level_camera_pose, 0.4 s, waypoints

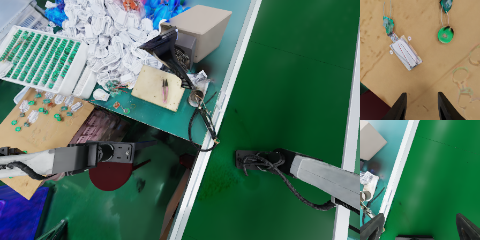R 363 136 184, 0 90 44, 100 3 -5, 94. L -807 511 -105, -26 96 -10, -29 2 96, 41. Camera 442, -2 99 17, 100 2 0
R591534296500590544600503495094 L298628224474596490471502596041

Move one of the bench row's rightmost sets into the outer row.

L300622234458591504511501599047
